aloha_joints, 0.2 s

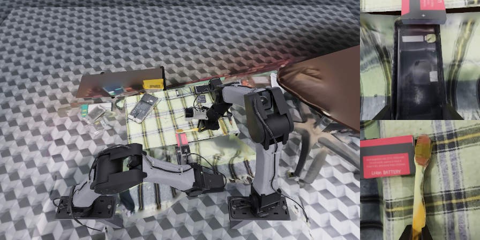R joints 18 117 76 -48 -29 -76, 321 -115 18, -14 48 -87, 99 10 -10, 11. L joints -83 127 81 -49 -38 -94, 150 -50 -9, 61 13 -78, 16 -99 -4, 53. Camera -156 -50 846, 53 2 -85, 1 -100 -2
[-1.454, 2.208, 1.416, -0.851, -0.655, -1.643, 0.58, 0.315, 2.033, 1.322, -0.838, -0.509, -1.333, 0.12]

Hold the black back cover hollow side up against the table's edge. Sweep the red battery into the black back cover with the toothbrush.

[-1.451, 2.181, 1.414, -0.842, -0.650, -1.640, 0.41, 0.317, 2.030, 1.319, -0.828, -0.509, -1.315, 0.00]
